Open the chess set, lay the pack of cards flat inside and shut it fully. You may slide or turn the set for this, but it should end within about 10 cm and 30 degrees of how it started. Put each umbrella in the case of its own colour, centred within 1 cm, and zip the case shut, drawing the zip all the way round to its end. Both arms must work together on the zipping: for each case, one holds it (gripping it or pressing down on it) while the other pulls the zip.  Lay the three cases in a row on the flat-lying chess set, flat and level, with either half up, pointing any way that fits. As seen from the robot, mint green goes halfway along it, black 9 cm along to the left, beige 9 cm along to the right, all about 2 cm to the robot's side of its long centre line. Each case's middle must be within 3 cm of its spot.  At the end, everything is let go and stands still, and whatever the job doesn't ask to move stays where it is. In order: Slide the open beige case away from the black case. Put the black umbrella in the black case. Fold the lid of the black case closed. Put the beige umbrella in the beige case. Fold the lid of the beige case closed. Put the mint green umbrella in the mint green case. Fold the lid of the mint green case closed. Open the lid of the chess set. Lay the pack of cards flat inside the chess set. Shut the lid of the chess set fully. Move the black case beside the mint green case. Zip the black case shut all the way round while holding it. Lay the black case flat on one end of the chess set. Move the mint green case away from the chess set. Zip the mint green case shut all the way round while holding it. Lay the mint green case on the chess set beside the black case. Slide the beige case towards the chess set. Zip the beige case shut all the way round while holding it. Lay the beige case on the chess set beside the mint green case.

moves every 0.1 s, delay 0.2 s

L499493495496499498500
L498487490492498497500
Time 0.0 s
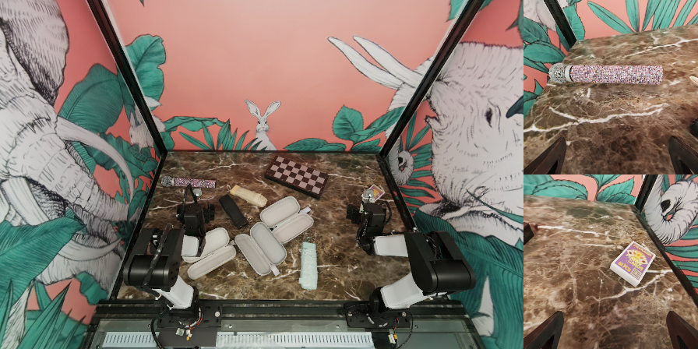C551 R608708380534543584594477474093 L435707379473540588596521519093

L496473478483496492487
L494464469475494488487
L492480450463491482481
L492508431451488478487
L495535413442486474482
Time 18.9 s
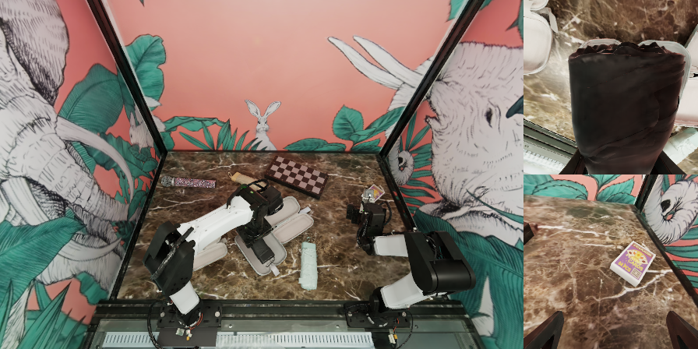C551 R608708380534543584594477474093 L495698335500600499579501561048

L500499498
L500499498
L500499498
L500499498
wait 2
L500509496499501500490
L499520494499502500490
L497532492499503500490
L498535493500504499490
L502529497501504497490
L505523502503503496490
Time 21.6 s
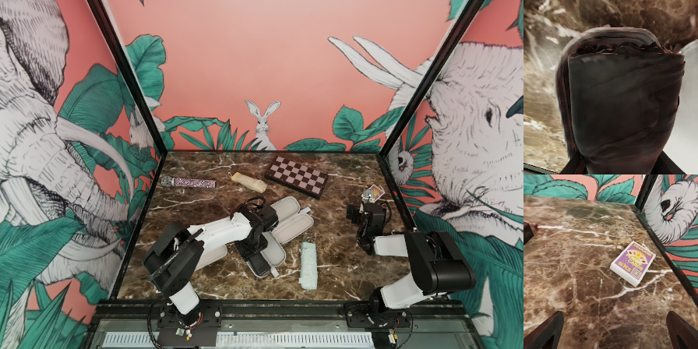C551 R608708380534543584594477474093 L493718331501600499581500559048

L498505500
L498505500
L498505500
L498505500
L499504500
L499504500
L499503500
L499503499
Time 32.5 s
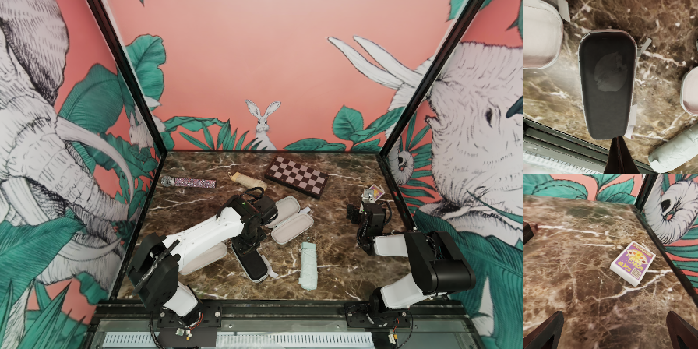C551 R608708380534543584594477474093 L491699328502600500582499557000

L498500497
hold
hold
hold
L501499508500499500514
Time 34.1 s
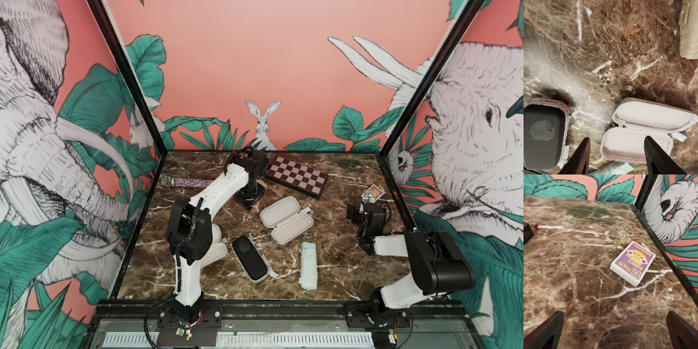C551 R608708380534543584594477474093 L491694375506599509560490579057

L492533550497486500513
L493534538497489500507
L496528522496492501506
L498521513497495501500
L499515506497497501500
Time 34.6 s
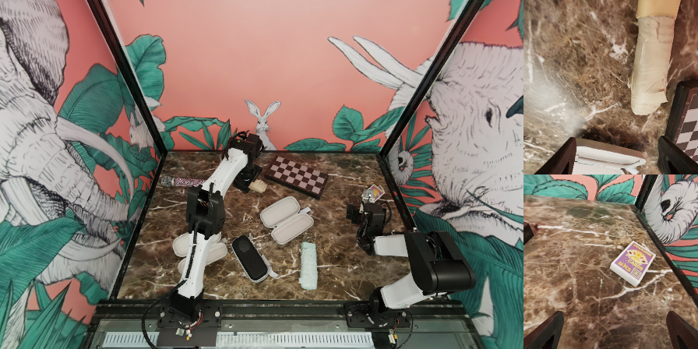C551 R608708380534543584594477474093 L488701397506599512546487588076

L499514502497498501500
L499515501497498501500
L499516501497498501500
L499516501497498501500
L499517501497498501500
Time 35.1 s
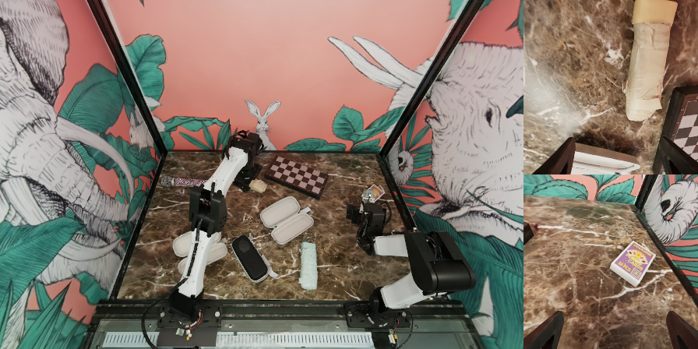C551 R608708380534543584594477474093 L488701398506599512545487588077

L499516501497498501500
L499515501497499501500
L499514501
L499512501
L499512501
L499511501
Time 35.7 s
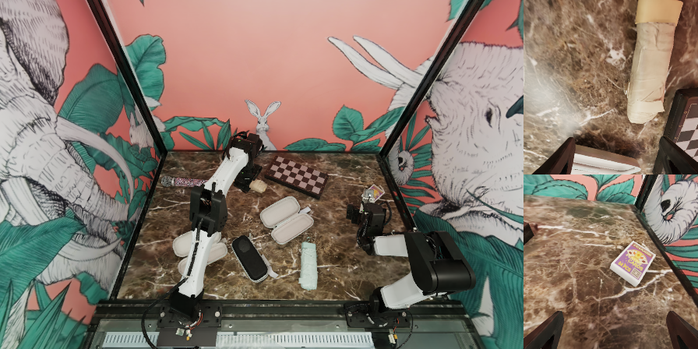C551 R608708380534543584594477474093 L488702398505599511545488589077

L499511501
L499511501
L499511501
L499511501
L499510501
L499508501
L499507501
L499507501
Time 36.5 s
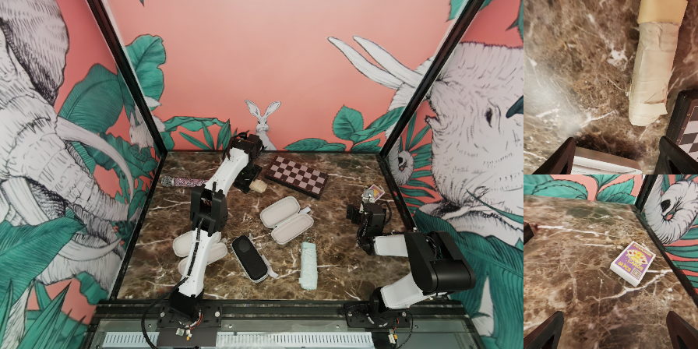C551 R608708380534543584594477474093 L488703398505599510544489589077

L499507501
L499507501
L500507501
L500506501
L501504501
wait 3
L500503510503500501500
L500506518506500502500
L499510531511500505500
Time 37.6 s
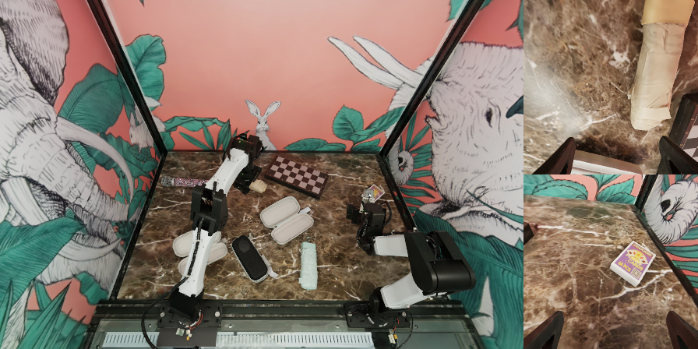C551 R608708380534543584594477474093 L487705398504600509544490589077

L498512541514500507500
L499507535513500506500
L499508532513500506500
L498508528512501506500
L499505522510501505500
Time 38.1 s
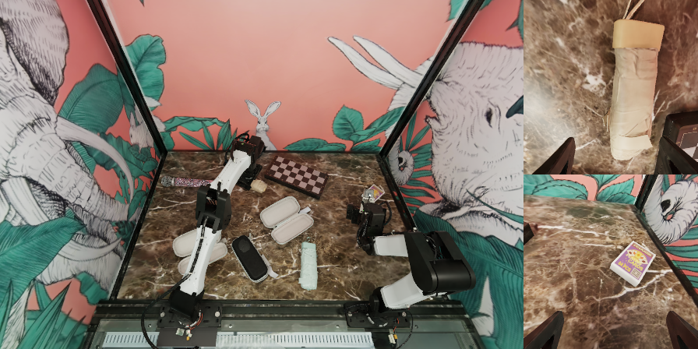C551 R608708380534543584594477474093 L487711409498598519544484588077

L500513517507501503500
L500517512504502502500
L501514509502502502500
L502512507502502501500
L502511505502503501500
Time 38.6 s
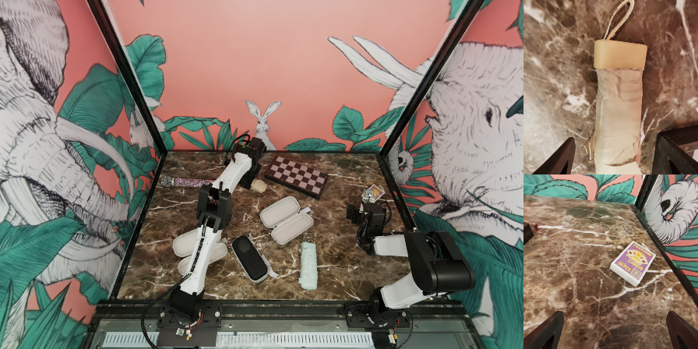C551 R608708380534543584594477474093 L486716414494596526543479588077

L502509504502503501500
L502507503502503501500
L502504504503502500500
L502506503502502500500
L501505503502502500500
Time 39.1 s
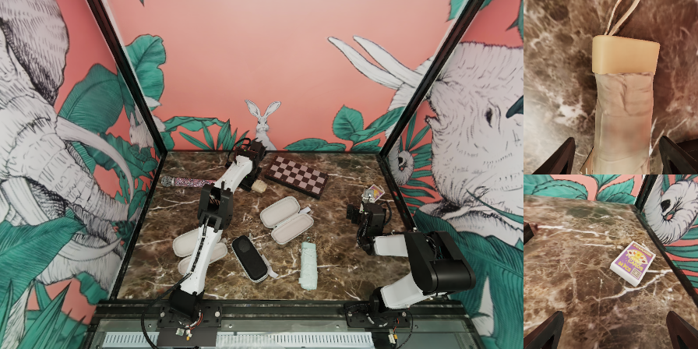C551 R608708380534543584594477474093 L486721414493596526544479588077

L502501504503502500500
L502501504503502500500
L502501504503502500500
L502501504503502500500
L502501504502502500500
